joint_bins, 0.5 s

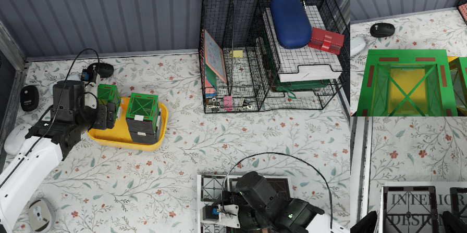R joints 41 58 24 -25 -26 -38, 123 -94 57, 4 63 -77, 100 -7 0, 84. L joints -12 90 66 -20 -1 0, 430 211 161, 70 -15 -70, -20 -98 1, 77. Camera -5 11 864, 49 -1 -87, -5 -100 -1

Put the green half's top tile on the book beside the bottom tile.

127 120 128 127 128 128 233 129 142 101 167 129 132 102
